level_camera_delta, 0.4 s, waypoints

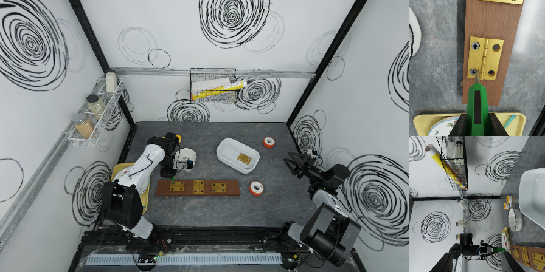R 401 649 421, -71 0 71, -1 100 -1, 49. L -149 756 384, 1 100 -1, 11 -1 -99, 21. Camera 900, 2 77 64, 100 -2 0

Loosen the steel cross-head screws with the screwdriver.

R500501500500499499501 L494495504504501501479
